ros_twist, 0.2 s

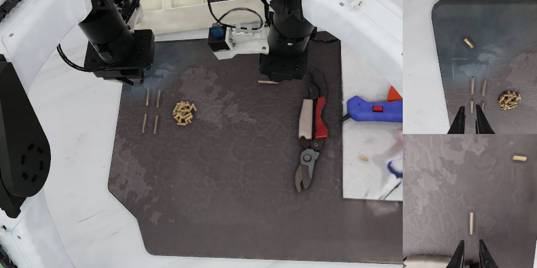R 411 42 44, 3 21 -98, 100 -8 1, 20. L 393 274 66, 0 0 -100, 0 -100 0, 13. Camera 10 11 719, 39 20 -90, 7 -98 -18

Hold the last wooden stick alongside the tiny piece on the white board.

right_twist: {linear: {x: 0.001, y: 0.015, z: -0.043}, angular: {x: 0.00, y: 0.00, z: 0.00}}
right_gripper: {position: 0.020}
left_twist: {linear: {x: -0.002, y: 0.000, z: 0.002}, angular: {x: 0.03, y: 0.00, z: 0.00}}
left_gripper: {position: 0.012}
